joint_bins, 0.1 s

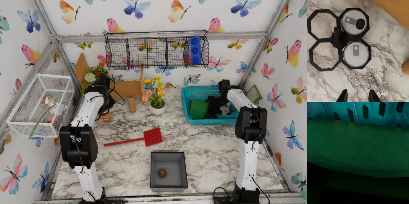R joints -1 136 116 -57 -21 103, 510 -274 42, 22 37 -91, -95 27 -12, 90. L joints -3 111 101 -57 -12 -37, 454 322 162, 39 20 -90, 59 -81 8, 27. Camera -132 63 886, 65 -1 -76, -2 -100 -1

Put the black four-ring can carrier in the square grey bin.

128 128 128 128 128 128 247 130 131 132 127 125 129 73
